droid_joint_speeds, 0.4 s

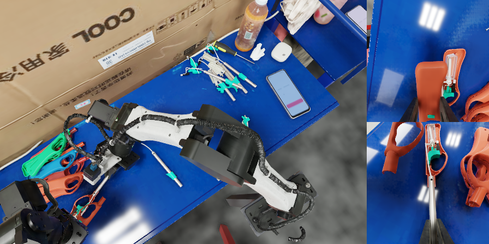R joints 35 133 94 -39 -47 -74, 307 141 13, -32 68 -67, 91 42 -1, 8. L joints 5 83 53 -64 -4 -110, 215 263 68, -6 7 -100, 90 42 -2, 28. Camera 145 0 742, 25 -15 -96, -51 -86 1

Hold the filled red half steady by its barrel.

[0.00, 0.00, 0.00, 0.00, 0.00, 0.00, 0.95, 0.13, 0.28, 0.12, 0.21, -0.02, 0.11, 0.74]
